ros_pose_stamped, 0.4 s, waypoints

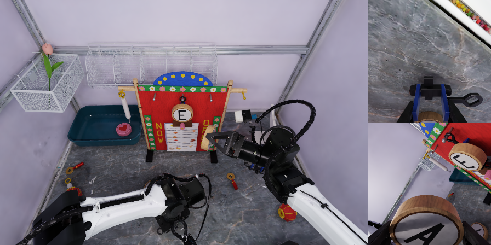R 295 -84 350, 45 89 0, 49 -25 -84, 77. L 139 38 74, 2 0 -100, -53 85 -1, 38. Camera -57 18 817, 66 -4 -75, -3 -100 2
right_pose: {position: {x: 0.2945, y: -0.0841, z: 0.3497}, orientation: {x: -0.707, y: -0.042, z: -0.353, w: 0.612}}
right_gripper: {position: 0.0774}
left_pose: {position: {x: 0.1395, y: 0.0384, z: 0.0740}, orientation: {x: -0.278, y: 0.961, z: -0.001, w: 0.012}}
left_gripper: {position: 0.0378}

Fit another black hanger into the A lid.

right_pose: {position: {x: 0.2900, y: -0.0847, z: 0.3553}, orientation: {x: -0.689, y: -0.062, z: -0.384, w: 0.612}}
right_gripper: {position: 0.0639}
left_pose: {position: {x: 0.1319, y: 0.0489, z: 0.0772}, orientation: {x: -0.278, y: 0.961, z: 0.010, w: 0.008}}
left_gripper: {position: 0.0241}
